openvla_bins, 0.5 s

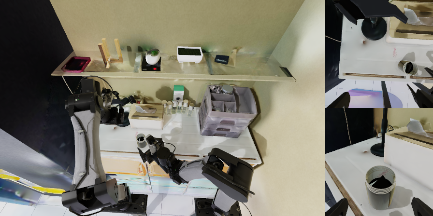R -86 191 758, -64 -39 66, 75 -50 43, 88. L -229 52 642, 0 26 97, 100 -3 1, 92. Camera 774, 1 -66 -75

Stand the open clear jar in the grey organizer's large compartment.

105 115 154 130 127 128 244 128 128 128 128 128 128 254
